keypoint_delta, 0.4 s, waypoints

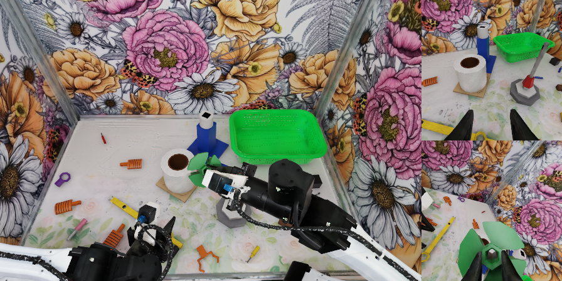R 0 485 319, -83 17 54, 35 -60 72, 22. L -120 646 281, 35 28 89, 93 -2 -36, 42. Camera 876, 0 76 65, 100 0 0

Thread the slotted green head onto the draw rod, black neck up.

R504504494506473520493498487 L500500500504500499496500502
